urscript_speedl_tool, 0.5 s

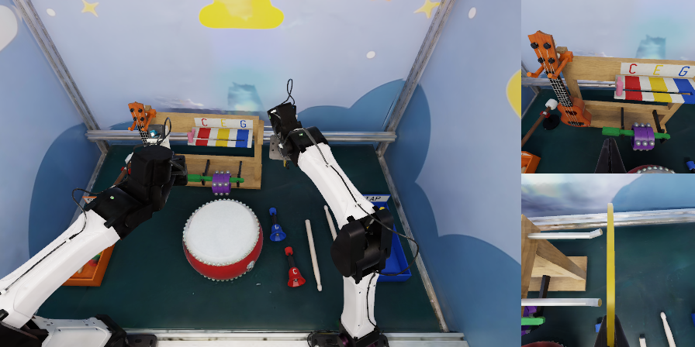R 85 630 618, 4 73 68, 100 0 -6, 4. L -220 548 507, -4 34 94, 100 1 4, 0. Camera 893, 1 77 64, 100 -1 0

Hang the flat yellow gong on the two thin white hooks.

speedl(in_tool([-0.001, -0.010, 0.000, 0.00, 0.00, 0.00]), a=5) # right
rq_move(255) # right
speedl(in_tool([0.000, 0.000, 0.000, 0.00, 0.00, 0.00]), a=5) # left
rq_move(255) # left
